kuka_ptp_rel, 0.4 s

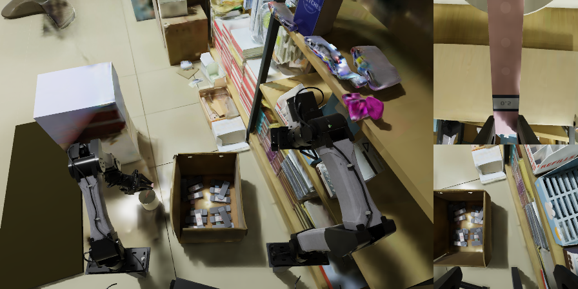R joints 16 78 100 -84 8 14, 282 -258 169, 48 0 -88, 0 -100 0, 92. L joints 15 152 81 -42 55 -64, 341 269 -274, -2 -84 -53, 100 0 -4, 21. Camera -161 -7 837, 55 -3 -84, -4 -100 1

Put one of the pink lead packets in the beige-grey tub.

L: PTP_REL {A1 0.56, A2 8.85, A3 5.98, A4 2.33, A5 -0.49, A6 0.59}
L: GRIP(10.6)
